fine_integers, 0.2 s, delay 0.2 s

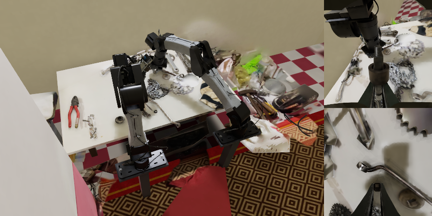R 530 -13 21, 27 12 -95, -35 -91 -22, 15. L 409 87 139, 56 -69 -45, -82 -42 -38, 15. Camera -441 303 856, 62 -23 -75, -35 -94 0
52981,-1331,2120,-28902,5637,-3636,1482,40869,8664,13899,19701,-15386,14927,1490

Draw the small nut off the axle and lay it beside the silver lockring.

53025,-1888,1757,-28998,5659,-3634,0,40868,8665,13912,19699,-15388,14932,0
